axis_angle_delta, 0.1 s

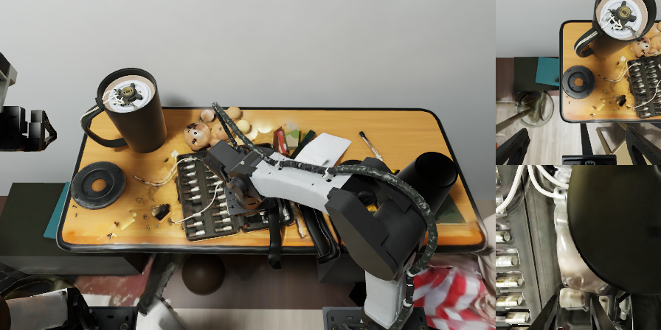R 263 -38 28, 18 2 -98, 19 -98 2, 32. L 270 343 312, 46 -1 -89, 0 -100 1, 93. Camera -78 -37 826, 49 0 -87, 0 -100 0

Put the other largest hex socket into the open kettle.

right position: 0.1 0.2 -0.3; rotation: 0.76 -0.62 -0.20 0.9; gripper: 3.1
